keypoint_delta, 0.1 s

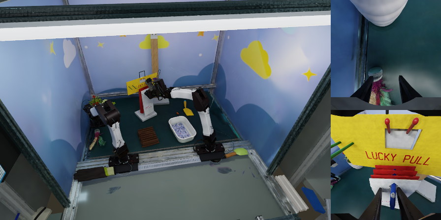R -143 790 1211, -67 39 63, 69 1 73, 33. L -507 986 1034, -11 91 40, 97 1 23, 55. Camera 1051, 0 62 78, 100 0 0

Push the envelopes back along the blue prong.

R501499497501500503502500502 L500499498504499501496499499
